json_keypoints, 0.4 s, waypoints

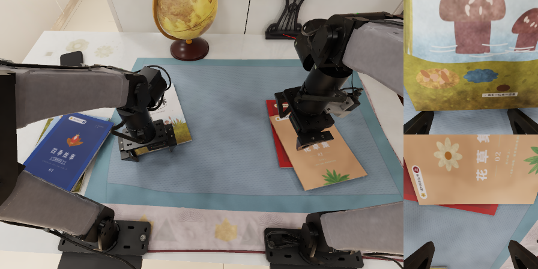R 240 -196 105, 0 1 -100, -96 -27 0, 91. L 212 154 13, -6 -3 -100, 33 -94 1, 91. Camera -45 -5 545, 51 5 -86, 5 -100 -2
{"right": {"points": [240.1, -197.2, 224.5, 293.7, -180.9, 104.7, 186.4, -211.0, 104.4]}, "left": {"points": [218.5, 157.7, 133.0, 230.1, 101.4, 13.9, 193.0, 206.4, 12.7]}}

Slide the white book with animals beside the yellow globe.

{"right": {"points": [240.0, -197.1, 224.6, 294.0, -180.8, 104.8, 186.2, -211.0, 104.4]}, "left": {"points": [264.9, 178.9, 137.3, 274.4, 122.3, 18.0, 254.5, 232.5, 16.7]}}
